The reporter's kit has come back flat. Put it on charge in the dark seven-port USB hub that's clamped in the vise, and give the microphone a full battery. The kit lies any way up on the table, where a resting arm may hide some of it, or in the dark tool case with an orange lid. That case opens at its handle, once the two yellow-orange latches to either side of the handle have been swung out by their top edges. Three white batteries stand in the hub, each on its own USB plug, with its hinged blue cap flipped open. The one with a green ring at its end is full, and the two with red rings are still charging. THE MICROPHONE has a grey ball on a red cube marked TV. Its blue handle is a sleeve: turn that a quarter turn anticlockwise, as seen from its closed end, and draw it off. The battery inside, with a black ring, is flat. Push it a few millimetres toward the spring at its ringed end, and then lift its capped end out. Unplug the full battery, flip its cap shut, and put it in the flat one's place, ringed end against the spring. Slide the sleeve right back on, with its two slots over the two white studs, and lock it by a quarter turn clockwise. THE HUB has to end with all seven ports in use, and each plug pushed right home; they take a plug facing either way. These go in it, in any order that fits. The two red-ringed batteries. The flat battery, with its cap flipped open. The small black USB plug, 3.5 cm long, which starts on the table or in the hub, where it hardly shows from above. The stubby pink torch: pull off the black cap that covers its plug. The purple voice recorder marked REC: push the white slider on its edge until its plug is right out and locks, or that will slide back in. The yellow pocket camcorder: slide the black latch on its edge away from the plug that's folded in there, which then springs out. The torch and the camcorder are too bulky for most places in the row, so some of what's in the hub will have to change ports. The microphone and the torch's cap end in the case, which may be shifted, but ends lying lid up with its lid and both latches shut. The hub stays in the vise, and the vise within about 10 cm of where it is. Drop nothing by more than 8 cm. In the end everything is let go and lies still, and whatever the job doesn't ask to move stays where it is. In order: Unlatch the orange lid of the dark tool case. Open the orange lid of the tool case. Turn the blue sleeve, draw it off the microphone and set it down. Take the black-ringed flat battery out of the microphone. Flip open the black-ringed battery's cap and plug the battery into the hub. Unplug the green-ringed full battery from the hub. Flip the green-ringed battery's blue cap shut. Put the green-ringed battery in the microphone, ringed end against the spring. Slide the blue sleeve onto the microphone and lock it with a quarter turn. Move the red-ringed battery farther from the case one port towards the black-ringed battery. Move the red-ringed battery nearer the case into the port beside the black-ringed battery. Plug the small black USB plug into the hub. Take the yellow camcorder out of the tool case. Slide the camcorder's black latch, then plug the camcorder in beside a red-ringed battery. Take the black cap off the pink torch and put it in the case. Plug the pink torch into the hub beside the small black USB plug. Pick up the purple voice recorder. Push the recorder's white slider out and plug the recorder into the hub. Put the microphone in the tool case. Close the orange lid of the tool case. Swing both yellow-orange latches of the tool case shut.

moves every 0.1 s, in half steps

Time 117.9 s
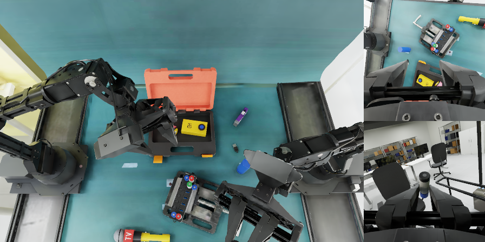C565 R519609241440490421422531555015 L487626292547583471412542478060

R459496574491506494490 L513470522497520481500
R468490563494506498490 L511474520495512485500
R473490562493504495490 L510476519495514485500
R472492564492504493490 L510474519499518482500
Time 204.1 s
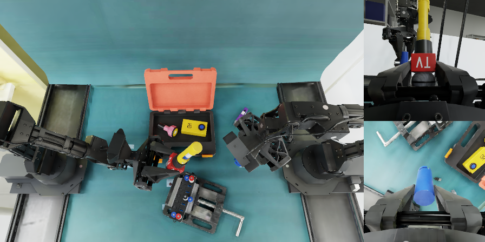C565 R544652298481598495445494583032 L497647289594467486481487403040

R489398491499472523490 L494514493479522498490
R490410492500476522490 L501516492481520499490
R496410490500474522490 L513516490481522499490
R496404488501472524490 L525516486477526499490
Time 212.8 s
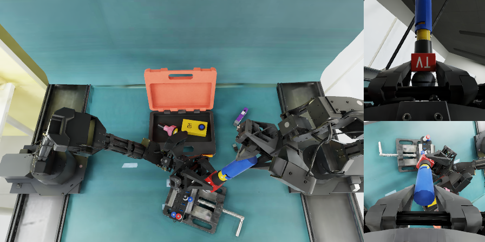C565 R536635287451585483417460538032 L522661278578457454437451440040

R489522496 L502486512499496497490
R491522494501500498490 L503482514498496495490
R492522493 L503476519499496493490
R495522491 L503474520497496492490
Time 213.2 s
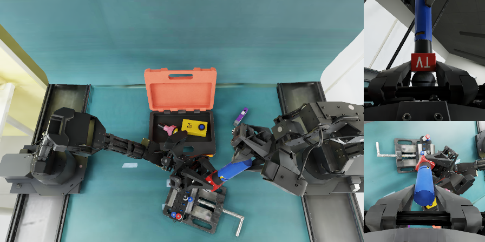C565 R534638286451585483417460538032 L523660278578457454437451440040

R499516493 L503474520497494492490
R498514495 L504474523497494492490
R499514497500498496490 L505470526497494492490
R499510497 L504476523499494493490
R499510497 L501480518498496495490
R499506497501498498490 L500486515498496495490
R499506497 L501488513
R499506497 L501484513498496495490
R499506497 L501486513
R499506497 L502484516498496495490
R499506497 L502484516498496495490
R499506497 L502484516498496495490
R499506497 L501486513
R498506499 L501486513
R499506497 L501488513
R499506497 L501488513
R499508497482532491490 L502488512
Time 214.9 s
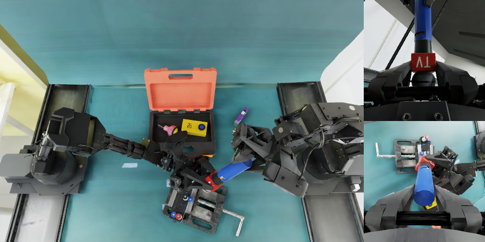C565 R534638286450585483418460541032 L522660278577456454437451440040

R499508497466564484490 L502488512
R499508497454582479490 L502490512
R499508497453584479490 L503492510
R499510497453584479490 L502492512
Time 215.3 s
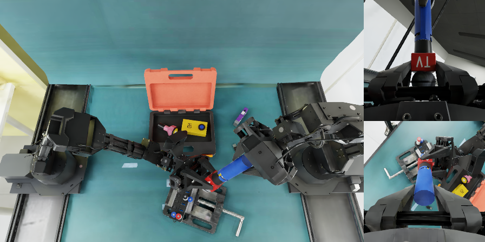C565 R534637285450585484448485584032 L522660278577456454437451440040

R498510499453586479490 L503490510
R499508497453586479490 L503494510
R499510497453586479490 L503494510
R498512499453584479490 L503494510
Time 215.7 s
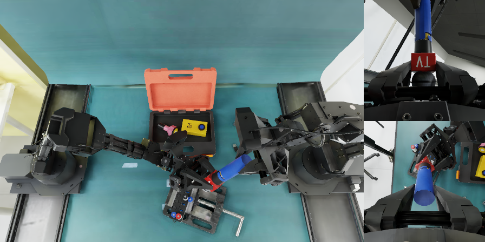C565 R533637285451586485502518598032 L522659278577455455436451440040

R498510499453584479490 L504494510
R501512498471552486490 L503494510
R501512498488520493490 L503494510
R499510497 L504496510
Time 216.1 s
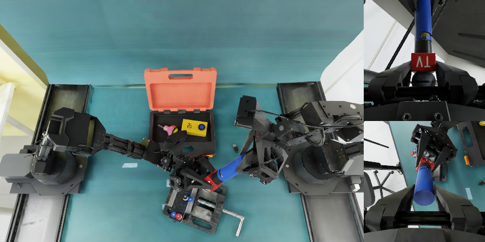C565 R533636285451586485531534589032 L522659278577455455436451440040

R499510497 L503496510
R499510497 L503496510
R499512497 L503496510
R499512497 L503496510
R501512498 L503496510
R499512497500500496524 L503496510
R499510497500500496524 L503496510
R501512498500500496520 L503498508
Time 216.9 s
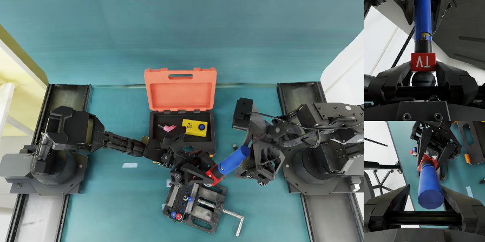C565 R532638285454587484533533588054 L523656283577452458437452439040

L500518485504504506490
L498522469503508508490
L497520471504506506490
R499496502 L496516477502506505490
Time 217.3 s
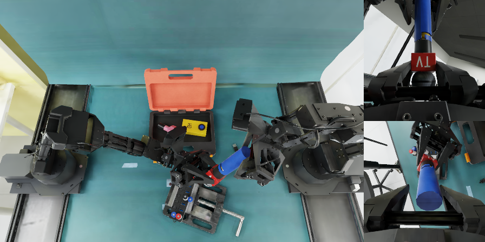C565 R532639285454587484533533588055 L523657281577454456437452439040

R515470506 L498514488
R528444511 L499512497
R523442512 L499510502
R504450510496510500500 L523520486507500516490
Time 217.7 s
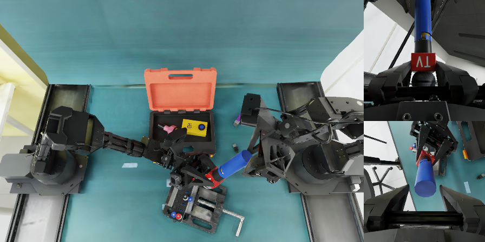C565 R536633285455588484533533589055 L523658280578456455438452439040

R486458507491520494500 L545530469514500529490
R469470502490530487500 L557524456520502536490
R458482498488534482500 L557508454523500535490
R451494493489536480500 L549484459524498531490
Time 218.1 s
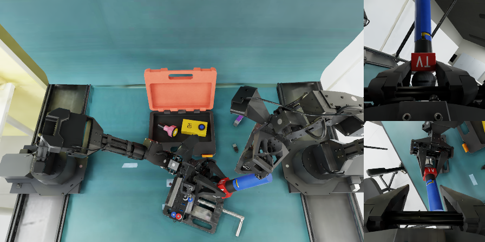C565 R531630285461591485552535578055 L532667273586482452451445432040

R450500486490534481500 L544472466522494531490
R466500488494520489500 L533452472520490532490
R483494493499508497500 L525440476520488532490
R494490500 L503414477518484529490
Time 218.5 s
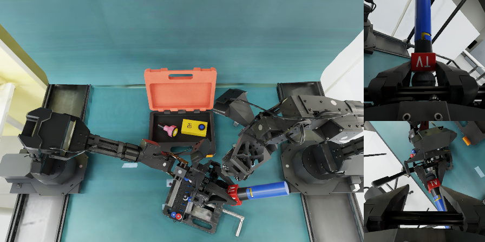C565 R526631284466593486564533570055 L537665269590509457469444423040

R496490499 L486402481517480528490
R496492499 L464400481510480523490
R496492499 L452404481506480517490
R498494499 L445418482504482517490
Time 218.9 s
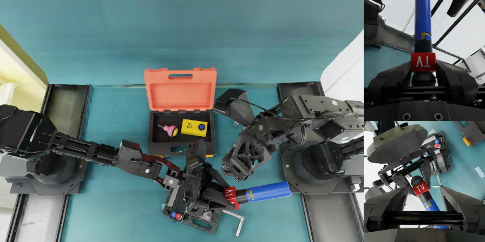C565 R526630284466593486563534570055 L531652265591527469488445417040

R497496501 L435442480500484515490
L427462477502486516490
L424472476500488515490
L449478482501492509490
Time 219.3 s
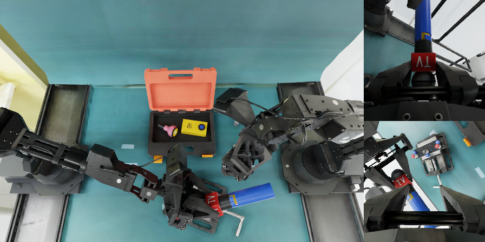C565 R526630284465593487563534570055 L519646261590537476501444417040

L452492481503494508490
L443506477504496510490
L429512473506496513490
L451504476503498508490
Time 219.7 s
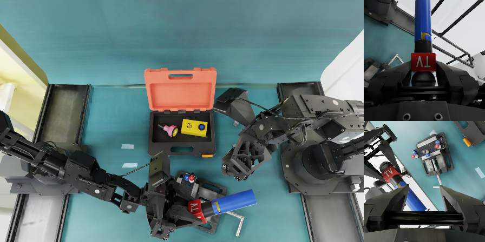C565 R526630284465593487563534570055 L509648257587544479507445417040

R489506496498510495500 L455514478505500509490
R476510490495518491500 L450526480506500511490
R469514485494522487500 L437536475506500513490
R480510490496514490500 L453524477503500510490
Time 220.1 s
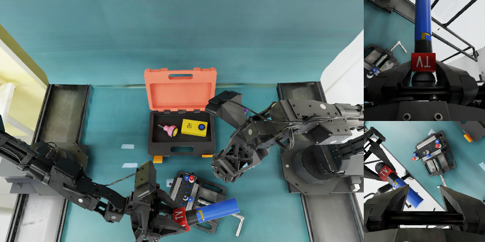C565 R521631282469594487572532561055 L499653253584550480512447416040

R478512489497514490500 L457526478508502507490
R475514488497518490500 L453536483511502511490
R470520484496522488500 L444546478510504513490
R481514488497514492500 L460532482508504507490
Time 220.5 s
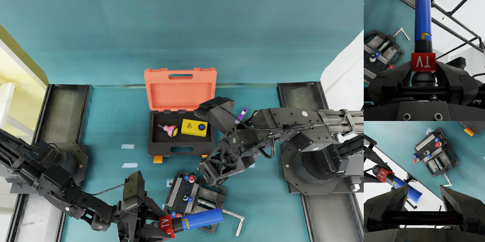C565 R517634280473596488580529552055 L490659249580557480514451414040

R481514488497514492500 L461536484510502508490
R477520487497520490500 L456544486513504510490
R473526482496524488500 L445552482515506510490
R483516484499516491500 L461536484510504506490
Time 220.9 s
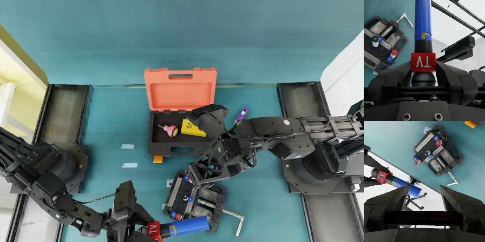C565 R512638278478597489588525541055 L481667246576563482514457411040

R482518486499514493500 L461538489512504507490
R478522485499520491500 L456546491514506508490
R473530482498524488500 L446558489518508509490
R482520486499514493500 L463540489513506505490
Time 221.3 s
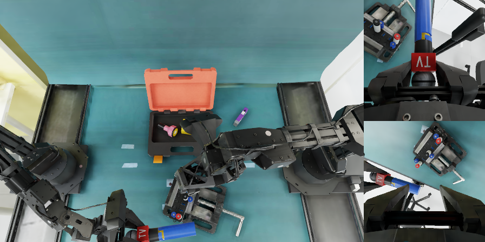C565 R507644275483598491594520529055 L473674244572568483513464408040

R484520485500514494500 L462542493515506506490
R481528484499520491500 L456550497519506507490
R477536478500524489500 L445560497520508508490
R484524485501516492500 L463544496515508506490
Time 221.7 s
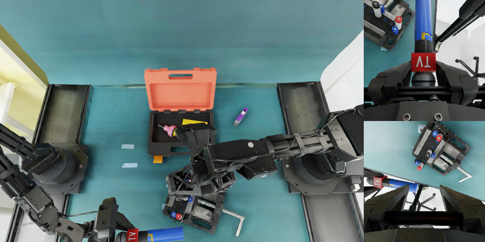C565 R503650272487599492597514518055 L465682243568572486510471405040

R486524486501516492500 L463546500517508505490
R483530482501520492500 L457554506522508505490
R479542478502524490500 L444566505527510509490
R488526482502516494500 L461550501519510506490
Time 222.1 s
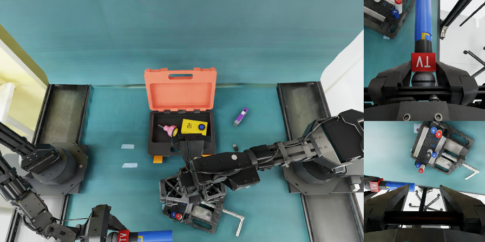C565 R499657269492600494600508505055 L456689242565575489506481402040

R489530485502516494500 L462550508522510505490
R486536481502522494500 L456556517526510504490
R481548477503526493500 L443564518530514506490
R489528485502516494500 L462548513522510505490
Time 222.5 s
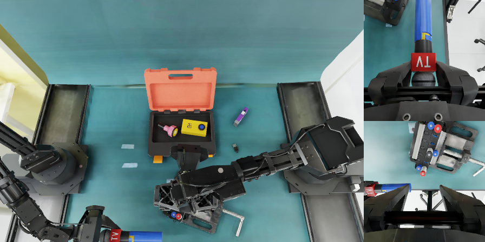C565 R496665266496600496600504492055 L448697244562579493499492400040

R490534483502516494500 L471548514519508501490
R488544482505522493500 L475554518519506501490
R487554480506524491500 L471558518521508502490
R493528484503514497500 L482540512515506500490
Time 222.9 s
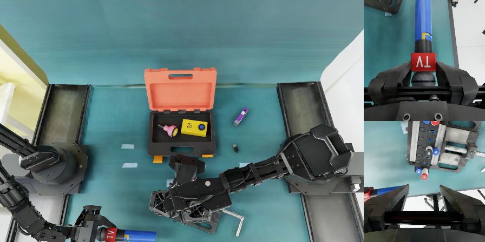C565 R493675263501600499598499480055 L443705246560580497495500400040

R496520488501512498500 L496534511511502500490
R497520492503512499500 L501532507507500499490
R499524493503512497500 L503532508507500499490
R499516493503510499500 L503528508507500499490
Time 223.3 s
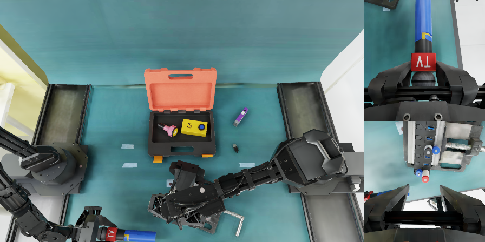C565 R492680261503600500596497473055 L442708246560580497495501400040

R499510493500508500500 L501526507506500500490
R500508494500506500500 L500524506506502500490
R502504494501506498500 L501522509506500500490
R502504494503506499500 L503522510
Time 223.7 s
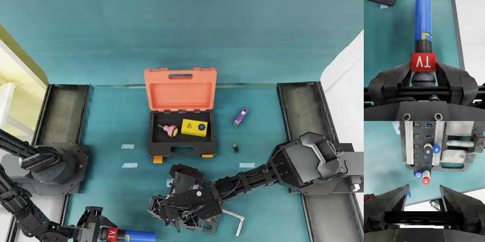C565 R492684260504600500595496469055 L442711245560580497494501400040

R500504494503506499500 L503520508
R501502496 L503520510505500498490
R503496497 L503516510
R502488501 L503514510507500499490
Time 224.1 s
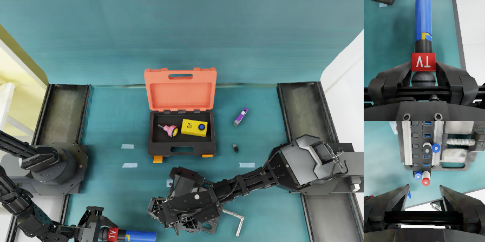C565 R491686260505600501594496467055 L442712246561580497494501400040

R504488501 L503512510506500500490
R503486499 L501510509506498500490
R504486501 L501510509506500500490
R504486500 L503510510506500500490
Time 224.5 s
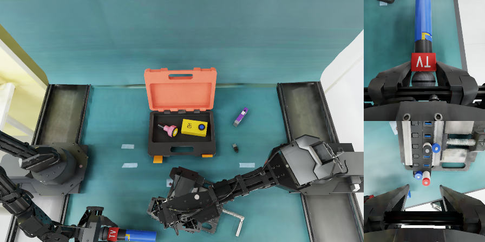C565 R491686260505600501594496466055 L442713246560580498494501400040

R503488499 L504506506
R503490499 L502504505
R502490501 L503502503
R502490501
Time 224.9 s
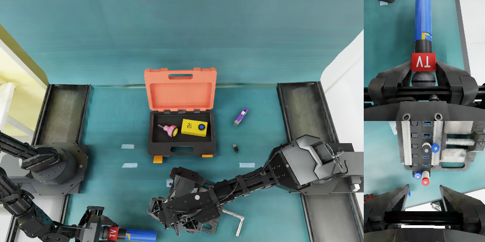C565 R492686260505600501594496466055 L442714246560580499494503400040

R500490500
hold
hold
L500506500
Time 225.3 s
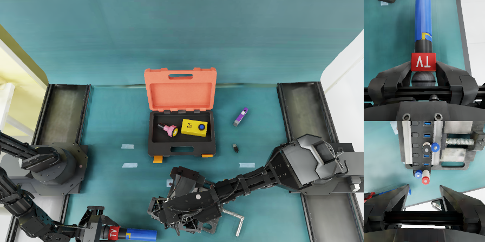C565 R492685260504600501594497466055 L442714247560580499494504400040

L500510500
L498510499
L497514501
L497516501
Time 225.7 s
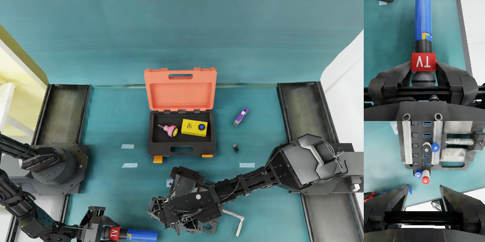C565 R492685260504600501594496466055 L443715246561579499494504400040

L497514501
L495518502
L494520504
L494518504
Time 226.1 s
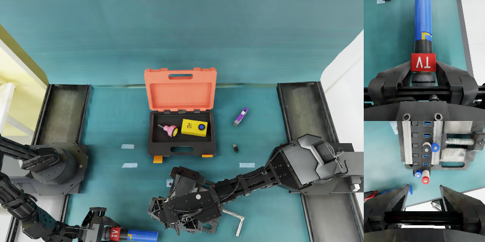C565 R492685260504600501594496466055 L443717246561579499494503400040

L500500500500500500490
L500500500
L498500499
hold
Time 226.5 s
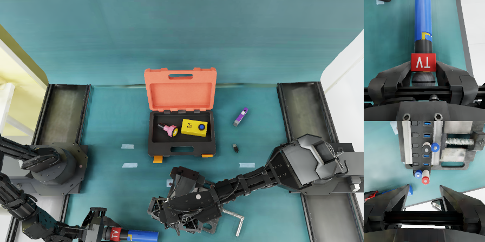C565 R492685260504600501594496466055 L443717246561579499493504400040

hold
R500502500500502500478 L498500499497498501522
R500502500500502500478 L500500500498498499522
R499502502500502500488 L498500499498500499519
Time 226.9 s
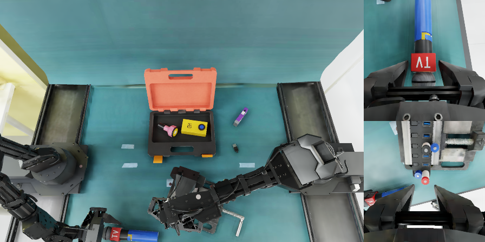C565 R492685260504600501594496466035 L443717246561579499494504400059

hold
hold
hold
hold
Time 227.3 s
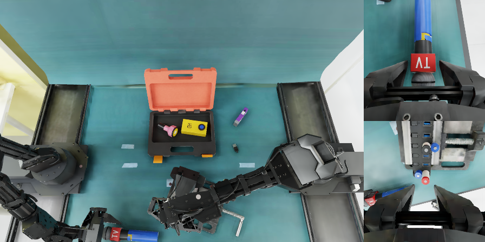C565 R492685260504600501594497466034 L443717246562579499494503400060

L479478504
L459454505
L463456500
L470454488494504498500
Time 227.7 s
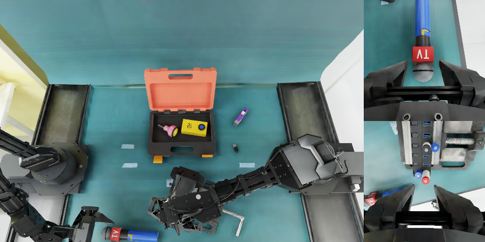C565 R492685260504600501594497466034 L438710246562579498493502400060

L480454481493504495500
L481452477491506494500
L484458476493508495500
L488462476493508495500
